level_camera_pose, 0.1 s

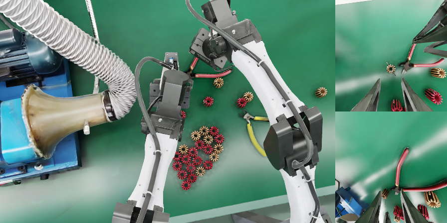R 85 943 369, -31 93 19, 83 37 -42, 37. L 7 944 288, 3 74 68, 100 0 -4, 40. Camera 1012, 0 98 21, 100 0 0
R521736342469593519583537458037 L502736322503574568600500496040

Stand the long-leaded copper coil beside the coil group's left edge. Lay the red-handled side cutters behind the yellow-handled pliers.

R521737342469593519583536458037 L502737322502574567600500496041
